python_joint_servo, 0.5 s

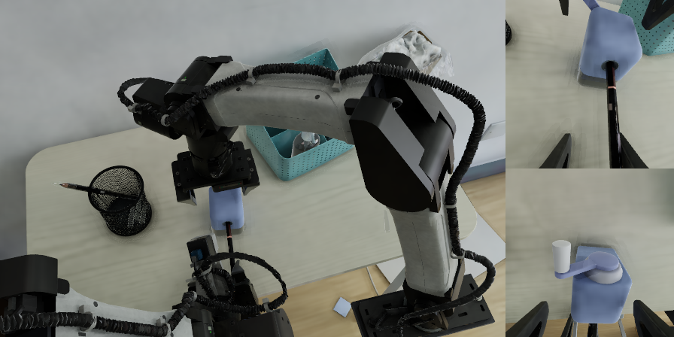R joints 49 115 93 -70 0 50, 242 -32 91, -2 -4 -100, -2 -100 4, 79. L joints -91 107 46 -9 -54 -84, 131 -18 35, 81 -21 -55, -8 -96 26, 41. Camera -119 1 739, 52 -13 -85, -23 -97 1
right.servo_j([0.858, 2.004, 1.615, -1.229, 0.005, 0.872])
right.gripper.move(0.079)
left.servo_j([-1.589, 1.867, 0.797, -0.159, -0.942, -1.467])
left.gripper.move(0.041)

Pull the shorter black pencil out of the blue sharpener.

right.servo_j([0.855, 1.967, 1.614, -1.226, -0.005, 0.892])
right.gripper.move(0.080)
left.servo_j([-1.596, 1.816, 0.780, -0.128, -0.945, -1.473])
left.gripper.move(0.040)
